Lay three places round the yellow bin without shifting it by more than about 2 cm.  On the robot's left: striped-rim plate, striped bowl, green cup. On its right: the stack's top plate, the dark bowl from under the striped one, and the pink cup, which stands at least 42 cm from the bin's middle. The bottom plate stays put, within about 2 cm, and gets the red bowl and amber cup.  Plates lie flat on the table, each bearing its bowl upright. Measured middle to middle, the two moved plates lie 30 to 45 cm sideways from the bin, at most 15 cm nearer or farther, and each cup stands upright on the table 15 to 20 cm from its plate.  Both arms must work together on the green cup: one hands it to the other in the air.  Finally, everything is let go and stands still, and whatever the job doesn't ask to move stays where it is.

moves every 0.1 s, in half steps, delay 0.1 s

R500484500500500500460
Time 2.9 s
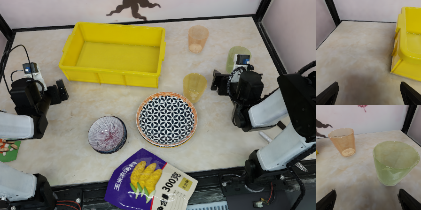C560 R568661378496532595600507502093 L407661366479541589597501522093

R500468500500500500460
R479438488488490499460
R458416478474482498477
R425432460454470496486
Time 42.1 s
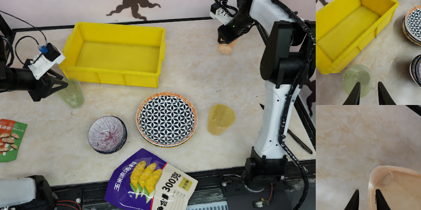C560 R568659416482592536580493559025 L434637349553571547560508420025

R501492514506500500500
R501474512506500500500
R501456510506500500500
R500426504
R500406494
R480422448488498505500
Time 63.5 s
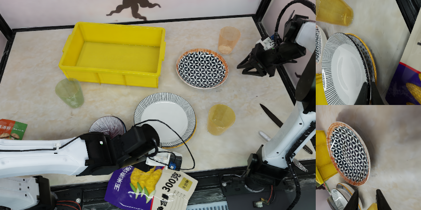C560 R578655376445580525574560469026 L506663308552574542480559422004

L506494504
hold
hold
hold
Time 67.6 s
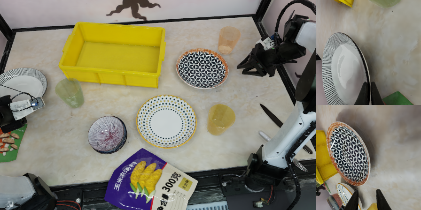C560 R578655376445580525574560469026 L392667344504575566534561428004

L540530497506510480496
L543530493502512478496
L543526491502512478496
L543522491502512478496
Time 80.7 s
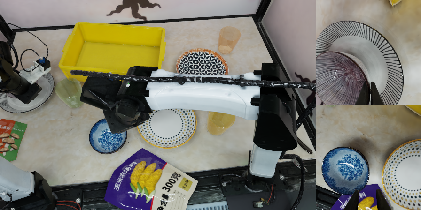C560 R479648320480595525589507545026 L396664358490592537579530447003

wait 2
R500508504494500505500 L500502498498500500523
R498514506489500513500 L500502498498500500523
R495526510482500521500 L502486496500500500517
R495536514478500524500 L506466495
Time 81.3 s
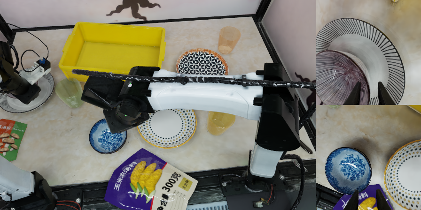C560 R479648320476594523589511545026 L395665358488593536579530447025

R489546515482498521500 L509434493
R481554510487494515500 L511402491
R478548502491494511500 L511380491506502500500
R480546502493494507500 L513378485506502500500
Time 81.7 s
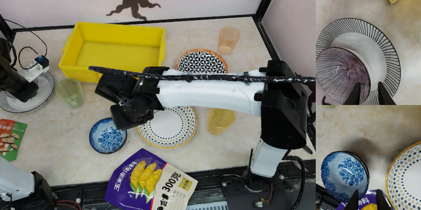C560 R479654323469593517588522542026 L396659357488593535580530447025

R486544503496496504500 L514406479
R492546505 L514434475
R496546504496496496500 L512460477
R498548504495496494500 L509472483
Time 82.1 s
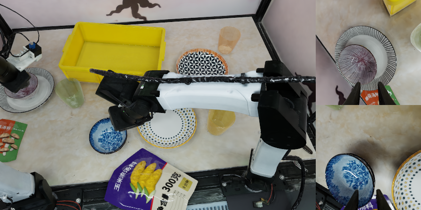C560 R477655323464592516586526543026 L396647356488593536579531447025

R502546502495496494500 L507474491
R504544502495498492500 L506472497506502499500
R506540500495498494500 L504470498508502501500
R506538500495498492500 L504470500508502501500
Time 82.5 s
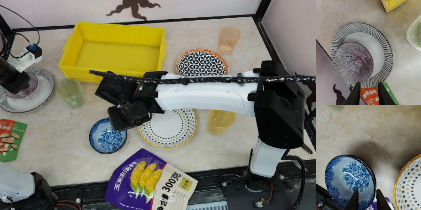C560 R476656323463592516586527543026 L397647355489594533580528446025

R506538500495498492500 L504472500508502501500
R508538501495498492500 L504480502
R506534500495498494500 L504492502
R506522500
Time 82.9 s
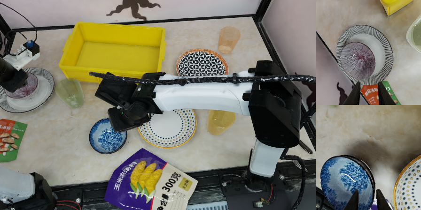C560 R476659323465593515587525543026 L397643355488592537579531448025

R502506500 L504504500
R498498500 L504502502
L502502502
hold
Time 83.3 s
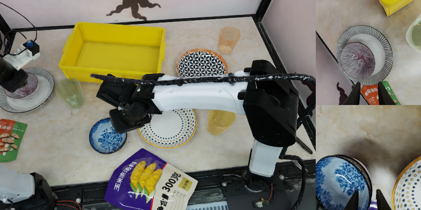C560 R477661323466593513586525544026 L397643355488592537579531447025

hold
hold
hold
R500498500500500500474
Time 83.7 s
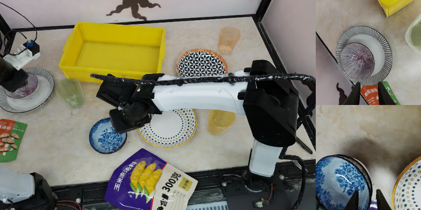C560 R477661323466593513586525544026 L397643355489592537579531447025

R500498500500500500474
R500498500500500500490
hold
hold
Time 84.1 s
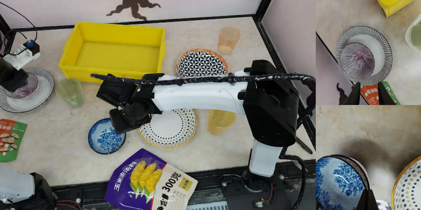C560 R477661324466593514587525544003 L397643355489592537579531447025

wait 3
R500480498
R500462498
R502428500 L517508491496500496500
R500394502 L536512481493502491500
R533380517501508506498 L567520463485506483500
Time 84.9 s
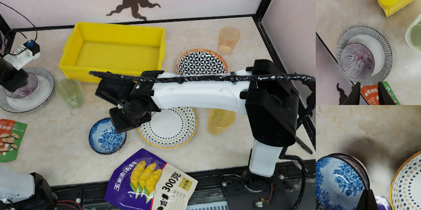C560 R477658323469594513587523543003 L398643355489592537579531447025

R572380530501516508498 L593526445480506476500
R625398546501526506498 L619536423475506468500
R648410556501532506498 L638538409471506463500
R658434559500532504498 L647536402469506459500
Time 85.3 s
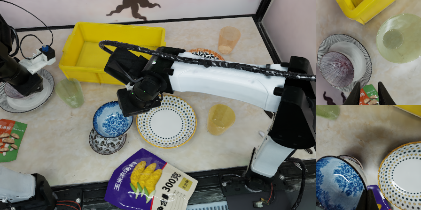C560 R488642330467593516590525535003 L412647350501596529577518439025

R654450561498530502498 L649536400467504459500
R647464566498526502498 L643536401465502459500
R641472570498524504498 L636534403465500461500
R634484575500520504498 L613528417469498465500
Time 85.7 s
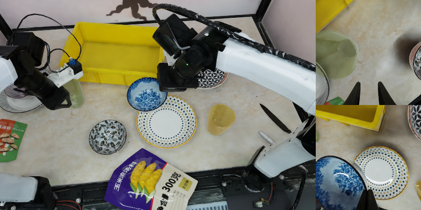C560 R513635343471593523595526515003 L436652338520597515573495431025

R626492581500516506498 L592522427472496470500
R615506586501514506498 L569516441478494476500
R607518591501514506498 L558514451482496480500
R592538600501516506498 L537508465487496487500
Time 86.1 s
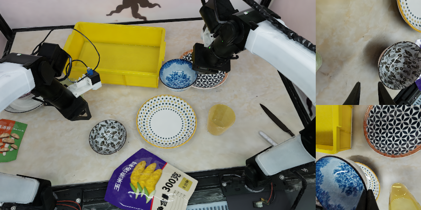C560 R537635358475593526597526498003 L450655330532595503569478431025

R581552613501518508498 L520504476493494491500
R572552622507518511498 L508504481495494494500
R570548628511520511498 L503504482494496496500
R551540615515516511498 L502504480494496496500
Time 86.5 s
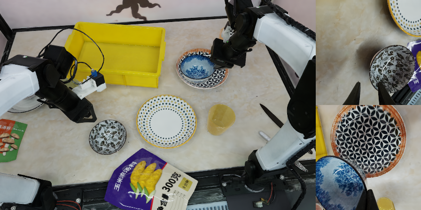C560 R554648373480595523595525482003 L454656328536593501569474432025

R534538599517512509498 L501504482496496498500
R511534567517504509498 L499504484
R496534544515500507498 L501502490
R488528527513496507498 L500500496
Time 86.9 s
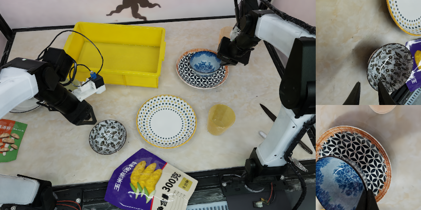C560 R562657385481594527593526474003 L454656326537593500570473434025

R489530515509496507498
R489522515507498507498
R489516513507498507498
R489510513507498507498
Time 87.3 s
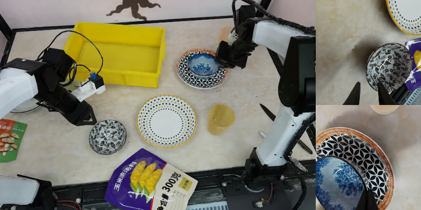C560 R562662386480594529593527475003 L454656326537593500570472434025

R491512507505498506498
R494510505
R494510501
R494508500
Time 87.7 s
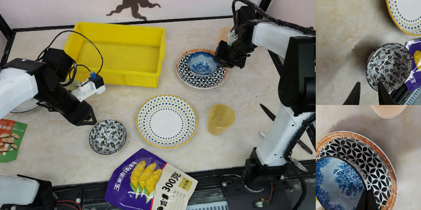C560 R561662387479592532593529477003 L454656326537593500570472434025

R494508500
R494508500
R494508500
R494508498
R496508498
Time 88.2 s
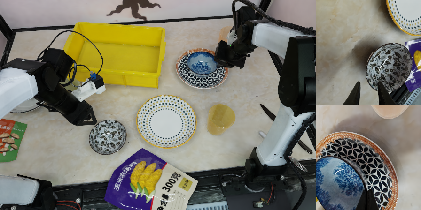C560 R561663388478592532592531477003 L454656326537593500570472434025

R498508496
R500506496
R502506496
R502506496
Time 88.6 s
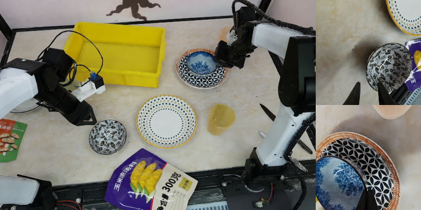C560 R560663388477591533592532478003 L454656326537593500570472434025

R500506496496500498524 L504514498
R500506496496500498524 L508528499
R504488494496500498517 L510540501498500500500
R507464493 L511546509
R511430493 L511542515
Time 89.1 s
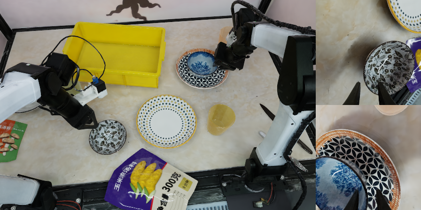C560 R561664387477592530592531477026 L455660324537593498569472434025

R512396495 L511536515
R512374497508500499500 L509526515502498500500
R517364491510502499500 L509522513
R515384485508502501500 L507520511
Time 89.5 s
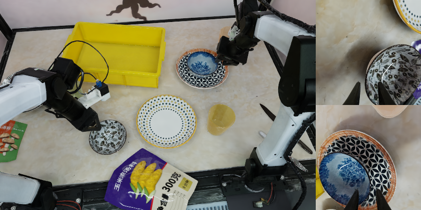C560 R561655387477593529593530477026 L456664325537593499569471434025

R512408481 L505520508
R507440483 L501516508
R503456486 L501512506
R503458492 L500510506
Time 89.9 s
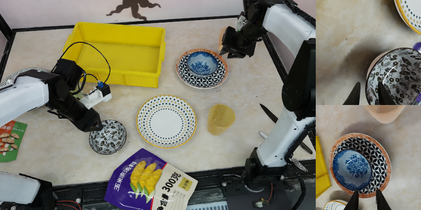C560 R563647385477593529592530476026 L457666325537593499569472434025

R502456498508498501500 L500510506
R502456502508500501500 L500510504
R502460504510500501500 L500510504
R502472502508500501500 L500508504
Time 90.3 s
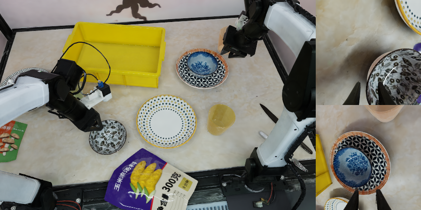C560 R563644385477593529592530477026 L457666326537593499570472434025

R500488498 L500504502
hold
R500506500
R500506502
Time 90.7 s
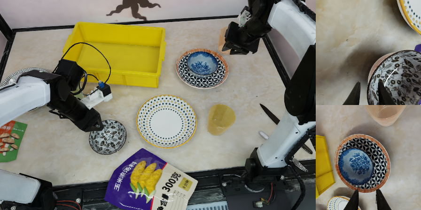C560 R563641384477592532592531477026 L457667326537593499570472434025

R500506502
R500506502
R500506502
R500506502
R500506502
R500504502
R500504502
R500504502
R500504502
R500504502
R500504502
R500504502
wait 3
